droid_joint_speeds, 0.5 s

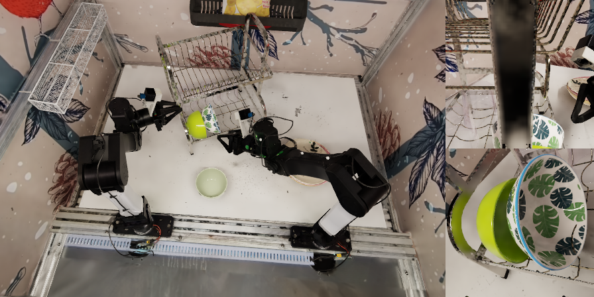R joints 44 95 44 28 -14 25, 307 43 136, 47 79 -38, 63 -61 -48, 55. L joints 12 93 36 60 77 -3, 358 215 215, 43 -90 0, -90 -43 1, 18. Camera -176 32 951, 47 2 -88, 7 -100 1

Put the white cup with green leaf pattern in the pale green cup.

[-0.13, 0.18, 0.05, 0.30, -0.17, 0.19, 0.38, 0.00, 0.00, 0.00, 0.00, 0.00, 0.00, 1.00]
